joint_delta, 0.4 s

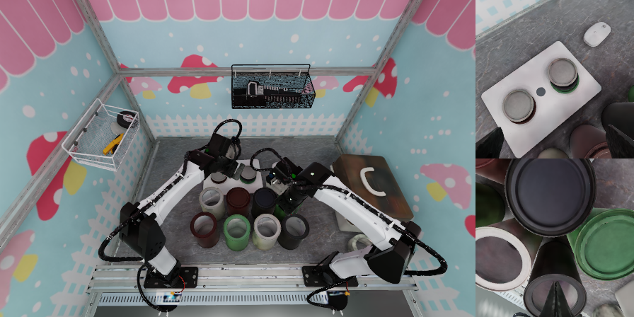R joints 41 82 83 -82 0 0, 202 -128 196, 11 10 -99, 65 -76 0, 0. L joints -32 94 88 -45 0 2, 378 74 220, 53 -33 -78, -55 -84 -2, 99. Camera -115 47 878, 63 0 -78, -1 -100 0

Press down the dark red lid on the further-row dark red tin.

R561625625532504513500 L557596593531502496501
